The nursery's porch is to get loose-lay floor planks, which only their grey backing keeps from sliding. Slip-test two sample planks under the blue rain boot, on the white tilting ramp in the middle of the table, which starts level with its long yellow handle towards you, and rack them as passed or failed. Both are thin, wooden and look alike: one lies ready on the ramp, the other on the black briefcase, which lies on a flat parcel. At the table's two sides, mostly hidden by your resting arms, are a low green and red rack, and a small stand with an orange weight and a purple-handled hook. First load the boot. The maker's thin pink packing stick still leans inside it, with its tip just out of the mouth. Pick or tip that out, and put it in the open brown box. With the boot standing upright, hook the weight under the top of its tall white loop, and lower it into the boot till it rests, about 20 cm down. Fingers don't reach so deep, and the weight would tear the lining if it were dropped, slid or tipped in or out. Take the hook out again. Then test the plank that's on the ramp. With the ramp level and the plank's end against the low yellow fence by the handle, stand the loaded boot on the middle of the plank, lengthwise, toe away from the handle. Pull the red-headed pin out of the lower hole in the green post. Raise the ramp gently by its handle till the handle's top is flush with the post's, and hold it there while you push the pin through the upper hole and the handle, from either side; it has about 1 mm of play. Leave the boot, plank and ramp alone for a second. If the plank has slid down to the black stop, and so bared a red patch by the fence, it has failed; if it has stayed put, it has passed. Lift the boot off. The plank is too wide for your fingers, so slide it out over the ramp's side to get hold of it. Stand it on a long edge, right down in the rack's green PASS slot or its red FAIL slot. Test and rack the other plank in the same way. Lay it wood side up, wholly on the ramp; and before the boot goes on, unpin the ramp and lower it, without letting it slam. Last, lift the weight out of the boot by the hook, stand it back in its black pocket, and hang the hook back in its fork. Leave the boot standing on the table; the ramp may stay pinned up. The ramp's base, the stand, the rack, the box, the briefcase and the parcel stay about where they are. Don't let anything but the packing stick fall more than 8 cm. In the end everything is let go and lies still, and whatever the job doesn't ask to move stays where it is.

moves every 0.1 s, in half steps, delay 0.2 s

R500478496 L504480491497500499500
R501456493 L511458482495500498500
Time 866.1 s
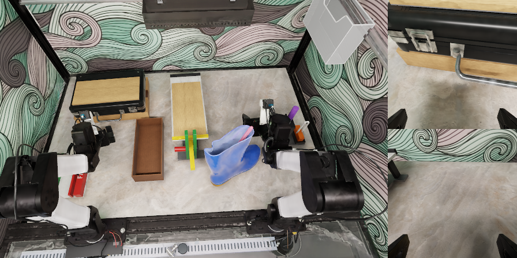C558 R558687385485536592599504515094 L399698374475553581596503527094

R502420487 L516430472492500498500
R502390487 L520412470491500496500
R506384483497500499500 L522408467486498496500
R511400478489502497500 L525418458479498496500
R523432468476504495490 L536420454474500494500
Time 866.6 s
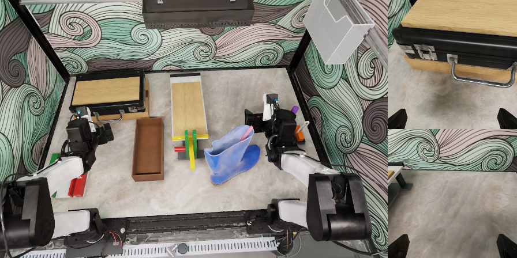C558 R559673383485533593599504515094 L402686371477553581597503525094

R536454461468504493490 L543416455472502495500
R543476458464506493485 L549422465473506497494
R539488455464504493490 L550434471476508498494
R532494454466500492495 L549446477478510498500
R518500462474498494500 L532470480484504500500
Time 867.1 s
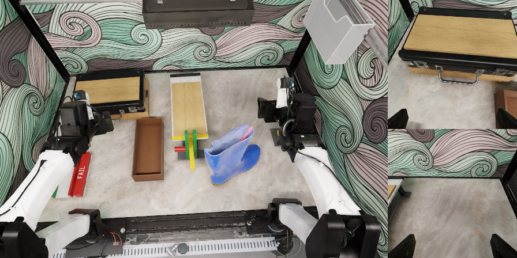C558 R566655379491542590600502509076 L413664368484560578598502518089

R516492459476498495489 L536472491487506501494
R518486451479498496489 L546466499489510501494
R526474444479500496494 L560448509491514500500
R517474456485498497500 L542452509497510499500
R519484452482496496487 L543458508497510499494
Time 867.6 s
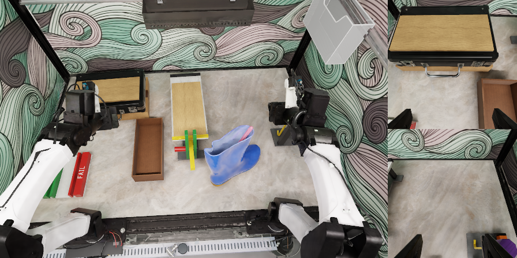C558 R572655371495556583600501505065 L423657368492567574600503508083

R527494446476496498487 L551466505496512500494
R540494436473498497493 L571456512496518500500
R523492450480496497500 L552462510500514500500
R523510464482492501489 L550462506500512500493
R530528472483490503489 L558466501498516501493
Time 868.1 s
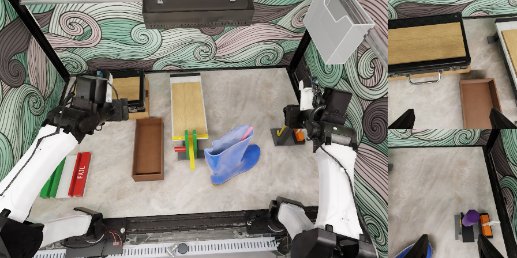C558 R580652363500564577600499501053 L434650370500568573600503497078

R546532476483490503494 L579456506499520498500
R529518486489488501500 L558466504500514500500
R504514500496486500500 L556468501499514498494
R488512511502486499500 L562468495497516499494
R489518518503490501500 L580460496499520498500
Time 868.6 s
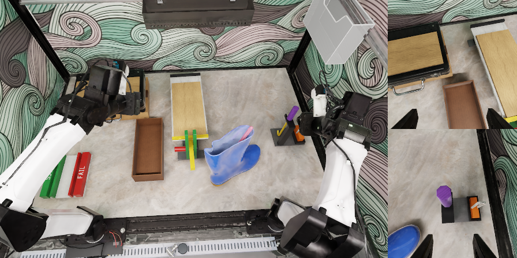C558 R590659358499573568600501500043 L447644372508568573599504486070

R489518518503492501500 L562468495499516498500
R492512514503492501500 L559472490499516498493
R492500509504492500500 L564474487497516499493
R491496508504494500500 L581466484497522499500
R490498506503494501500 L562474488499516498500
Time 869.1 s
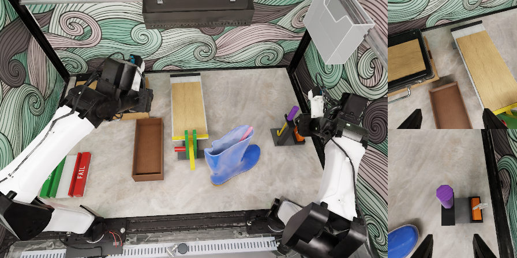C558 R589661360498573568600500503043 L461639371517569571596504473060

R491500505503494501500 L557476484497516499494
R490500503 L562478476497518499494
R492500502 L582470474497522499500
R497500502 L562478479497518499500
L558480476497516499493
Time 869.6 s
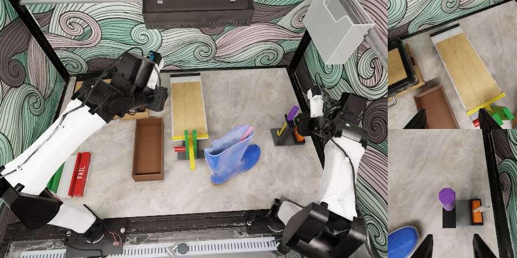C558 R589661360497572569600500505043 L474634368526569568592503462054

L561482470497518502493
L576476464497522499500
L561480470497518499500
L555486467498516501494
L556484461497518502494
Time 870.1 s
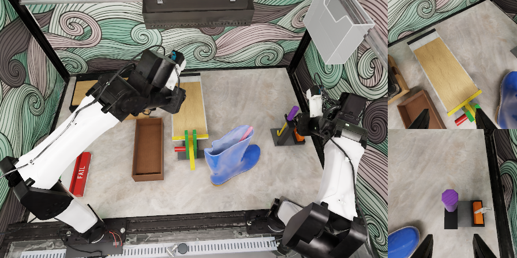C558 R588661361496572569600500506043 L490630362536569563585502448048

L571480455498522501500
L555484464498516501500
L551490460497516502493
L552492454497518502493
L565486445498522501500
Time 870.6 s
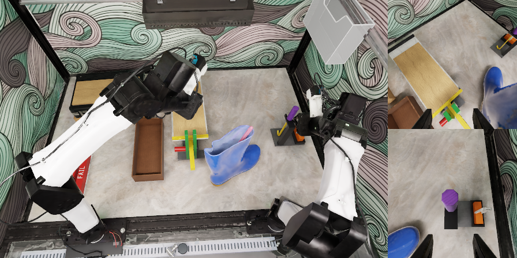C558 R588661361496572569600500506043 L500627356542570558580502439041

L551490455498518501500
L548492455498518501494
L548494450497518502494
L560492439497522502500
L548494450498518501500
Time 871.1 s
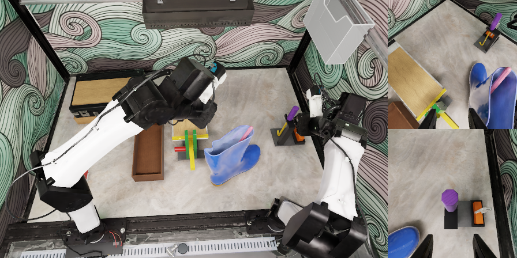C558 R588661361496572569600500506043 L512625347549570552571502430031

L545502449497518502494
L546506447498518504494
L554504444499520503500
L559516450499520503500
L551524469499514503500
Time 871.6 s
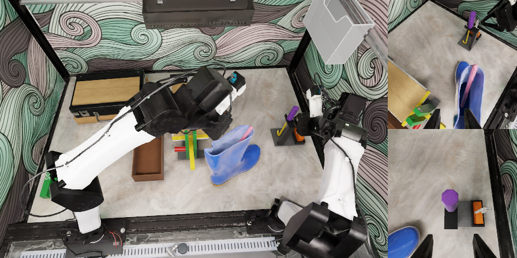C558 R588661361496572569600500506043 L523625336555571545562501421026

L543526487498510501500
L540518493499508498500
L536512498502508496500
L532508500502506496500
L530508504502504496500
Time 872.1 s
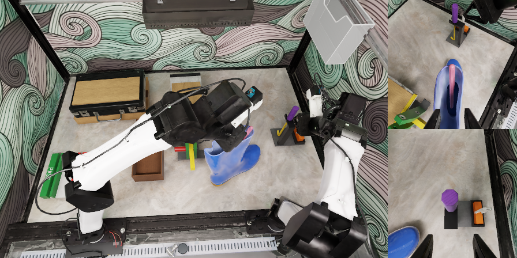C558 R588661361496572569600500506043 L529630332555573540557502418026

L528514505
L526514506
L525512507
L525514507
L521514504
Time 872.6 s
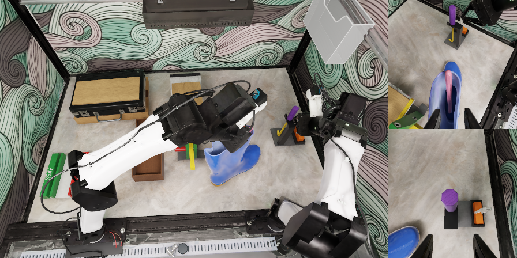C558 R588661361496572569600500506043 L532632333556572540557502418026

L518514504
L513510502
L513508502
L510508501
L510508501
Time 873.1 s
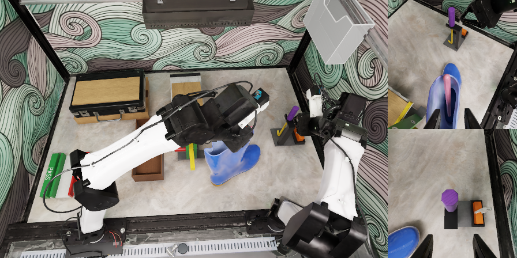C558 R588661361496572569600500506043 L534633333557572540557501418026

L510508501
L507504501
L504502500
hold
L500494500
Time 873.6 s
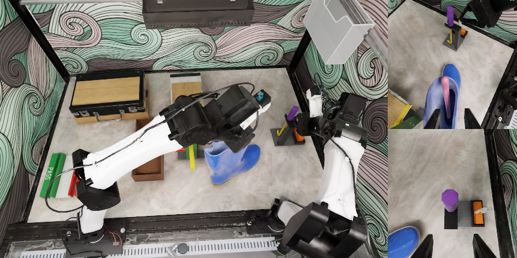C558 R588661361496572569600500506043 L535634334557572540556502417026

L500496500
L499496498
L499496498
L500496500
L500496500
L498496501
L500496500
L499496498
L500496500
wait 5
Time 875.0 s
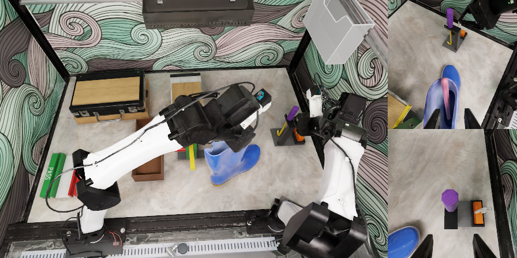C558 R588661361496572569600500506043 L535633334558571540556501417026

R496510514 L505516513
R495522528 L513530527
R494532542 L522544536
R495532551 L531558542
R499526551 L533558541
R501520550505504497500 L533550534
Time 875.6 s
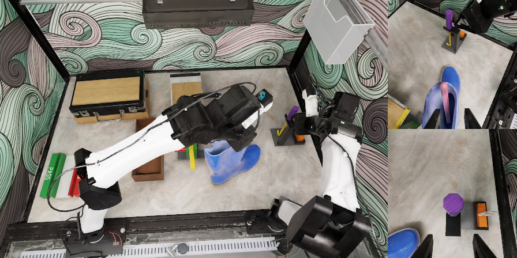C558 R587667365494574567600501508043 L538637336558571539555501417026

R503518546506504499500 L523532524
R503518542506504499500 L512518516
R503510530506504499500 L502510512501500497475
R502502520505502497500 L500508512499498498475
R502492512505502497500 L499510510500498500491
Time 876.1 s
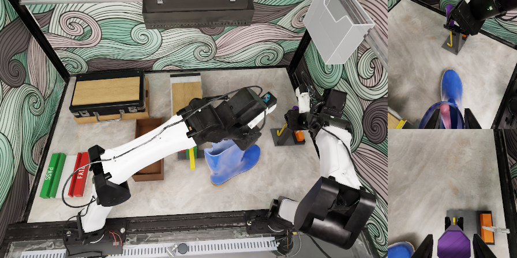C558 R586673372494574567600501507043 L542642340558571540555502417010

R500492509 L496512505
R499494507 L497510506
R499494507 L497506506
R500496504 L498496505
R501496502 L499496503
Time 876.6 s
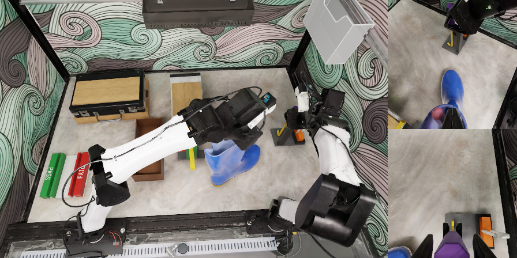C558 R587672373495573568600500507043 L542644340557572539555502417000

R501498502 L500494500
L500494500
R498498501500500500460 L492490493505500493500
R498498501500500500460 L481484488508502486500
R500500500500500500479 L470472480513502479500
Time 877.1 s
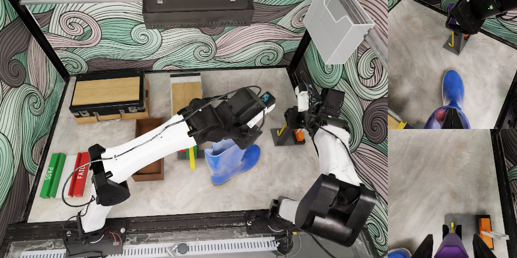C558 R587672373496572569600500506032 L542644341557572540556502417000

R500500500500500500481 L472454479520502470500
R500500500500500500481 L474426478526500457500
R500500500500500500481 L474410478532500452500
L482388485531498453500
L493370488528500456500
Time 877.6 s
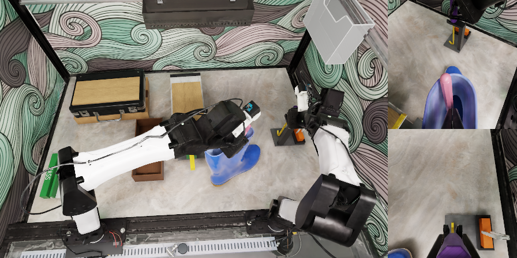C558 R587672373496573569600500506019 L532645337564563544555501417000

L501378493524500466500
L495388491520498475500
L494392490516498479500
L493384488514498480500
L486376487515498482500
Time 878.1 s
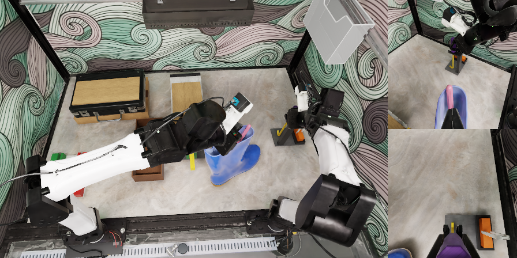C558 R587672373496573569600500506020 L531630336574545550555501417000

L479380484513498486500
L478392481510500490500
L474398478509500492500
L472406479508498493500
L475418480507498496500
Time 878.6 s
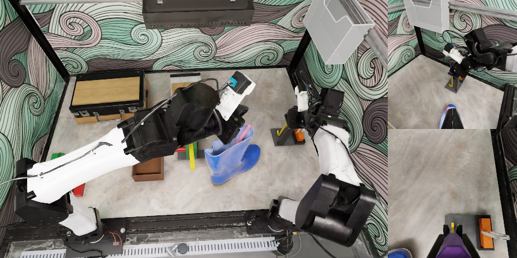C558 R587672373496573569600500506020 L530606334579530553555500417000

L478430481
L484446484504498502500
L490466487503498505500
L491480489501498506500
L494490490501500506500
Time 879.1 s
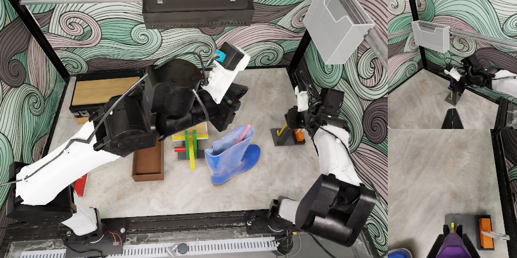C558 R587672373496573569600500506020 L526587331581522554556499417000

L495490491501500506500
L495488491
L497486490
L497490490
L497494490500500504500
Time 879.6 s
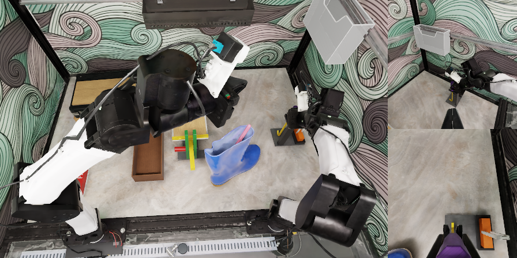C558 R587672373496573569600500506020 L525582331581521555556500417000

L497496490
L498496492
L500498491
L501504493
L503512494
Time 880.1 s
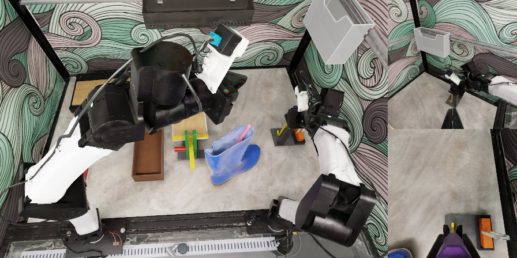C558 R587672373496573569600500506020 L524579330581520554556500417000

L503510494
L502508495
L504508495
L502506496
L502504499
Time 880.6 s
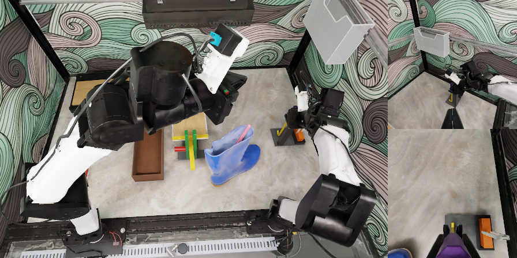C558 R587672373496573569600500506020 L524580330581521554555500417000

hold
L497496499
L497494499
L499496498
L499496498
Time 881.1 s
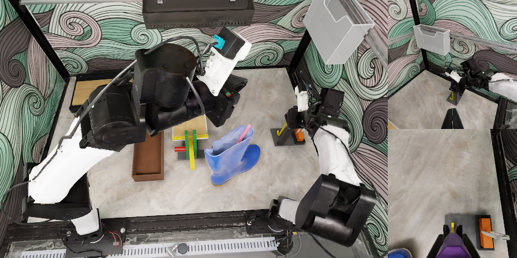C558 R587672373496573569600500506020 L524581329581523555556501417000

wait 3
R500486500 L502518503498500504514
R500472500 L506540506493500511506
R500462500 L509568508488498519506
R501454502 L508582509483498523500
R500462500 L509586511482498524500
R500478496 L510596513478498526506
R500488496 L514604513475498528505
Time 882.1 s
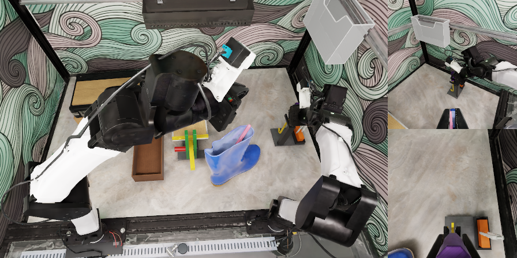C558 R587668374496572569600500506020 L525588330578531554556503417007

R500492496 L513606515476498530500
R500490504 L513612515474498531505
R500488512 L508610514474498531505
R500486516 L504594511475498525500
R499486519 L505596513475498525505
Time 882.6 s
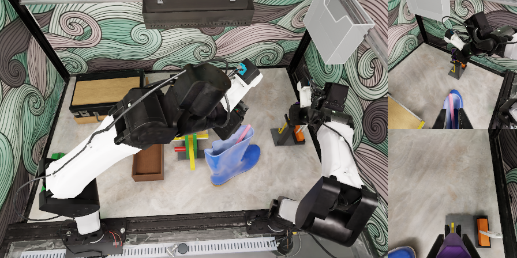C558 R587667374495573568600500507020 L528605332571549551556505417015

R500484521 L508600514475498525505
R500484521 L508590514476496523500
R500482525 L512590516479496519500
R501480530 L516590521481496515500
R500476541 L520582523484496509500
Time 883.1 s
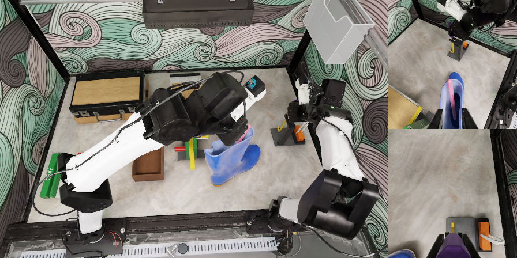C558 R586668377495574567600501507020 L530621334561565545555505417020

R498474554506500499490 L529576527489496504500
R500472562506500499490 L526552522493498499500
R501472564506502499490 L519530517494498497500
R504474544506502499490 L510512513495498496500
R503478526506502499490 L507508512495496496500
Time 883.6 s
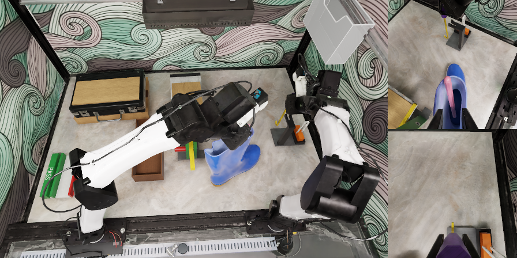C558 R585667386494574567600501508020 L534634336556572541555504417020

R523468501506502499490 L503510510496496498500
R543456487505502497490 L503512510495496498500
R556448466 L502514508
R560446448 L500512504
R537456447503494501490 L501510502
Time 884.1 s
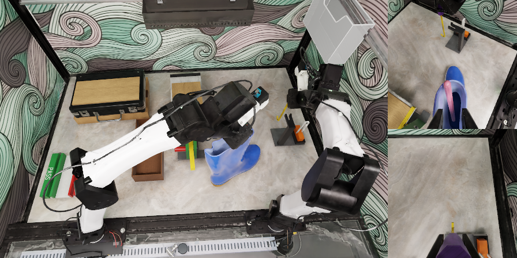C558 R591663387497573568600501504020 L534634337557571541556502417020

R518456435504490500490 L502506499
R508460424506488499490
R501466428504488500490
R506480430503490501490
R505496440499490503490
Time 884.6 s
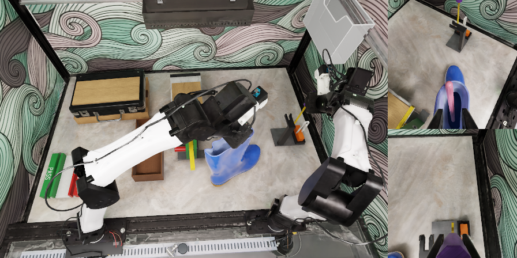C558 R599658377498573569600500502020 L534636338557572541557502418020

R506504446498490504490
R504502454498490504490
R503498469501490502490
R502498478501490502490
R503496485504490502490
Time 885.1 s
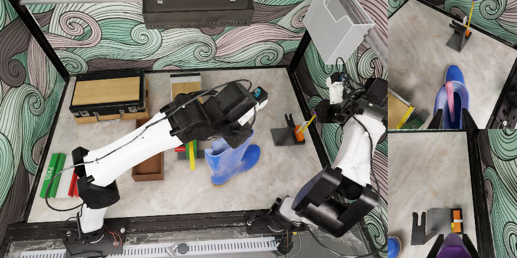C558 R604657367498573568600500503020 L534636338556572541557502418020

R503496489502492503490
R504498491502492503490
R506500494502492503490
R506498494502494503490
R502494496502494503490
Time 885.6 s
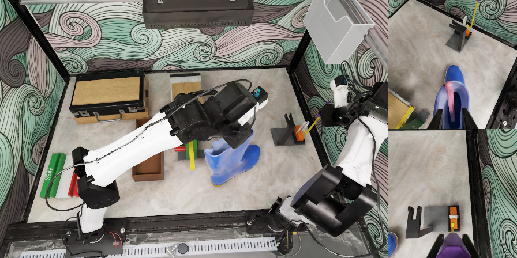C558 R606657366497573568600500504020 L534636338556572541557502418020

R496490498503494501490
R495488498503494501490
R495488498504494502490
R495488498504494502490
R495490498
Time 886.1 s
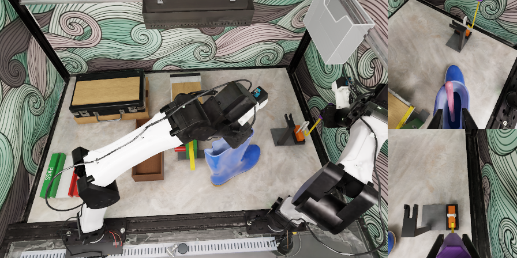C558 R607658365497573568600500505020 L534636338556572541557502418020

R497494499
R497498499
hold
hold
hold
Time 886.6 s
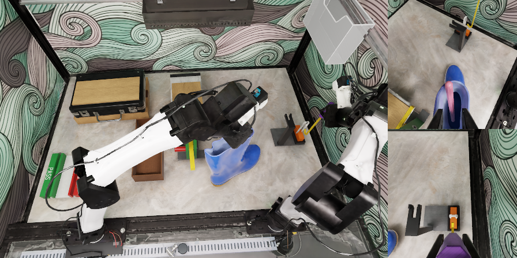C558 R607657365494572569600501507020 L534636338556572541557502418020

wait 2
R502500503499502498490 L507508508
R503500505499504498490 L516516516
R503500505 L522524522
R505500502 L525526527
R505498502 L522520527
R505500502 L521510525504500495500
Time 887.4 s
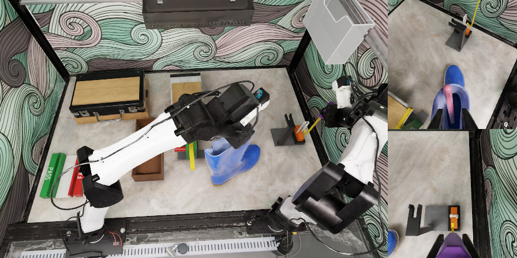C558 R607657365494572569600501507020 L537640339555574539557501418020

R505498502 L519504521504500495500
R504498502 L518502520505502493500
R502498503 L514500517504502495500
R500498504 L511500515
L507504512
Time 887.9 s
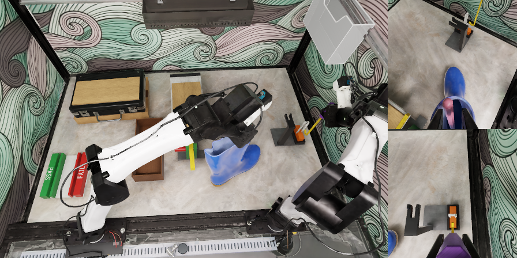C558 R608657365496573569600501505020 L539642341556573540557501418020

L508502509
L508500507
L510498506
L511502503
L511506503
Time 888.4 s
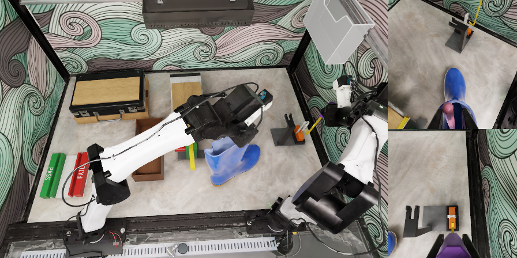C558 R608657366496572569600500505020 L540643342555573540557501418020

L511508503
L509510504
L506508503
L505504502
L505506502
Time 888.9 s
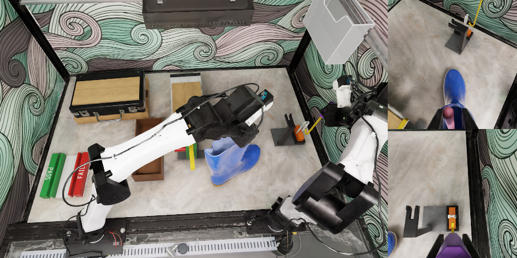C558 R608657366496572569600500505020 L541644342556572540557501418020

L505506502502500499480
L505506502502500499480
L503504501502500499491
L502504503502500499491
L502504503502500499491
